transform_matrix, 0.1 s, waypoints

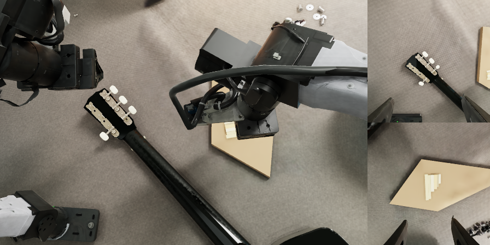R 211 -19 137, 8 15 -99, 98 17 10, 53. L 253 283 242, 33 -2 -94, 3 -100 3, 84. Camera 8 -6 706, 32 17 -93, 7 -98 -16
right matrix: -0.179 0.981 0.079 0.211 0.975 0.167 0.146 -0.019 0.130 0.103 -0.986 0.137; gripper: 0.053
left matrix: 0.942 0.026 0.333 0.253 0.033 -0.999 -0.016 0.283 0.333 0.026 -0.943 0.242; gripper: 0.084

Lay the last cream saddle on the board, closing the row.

done
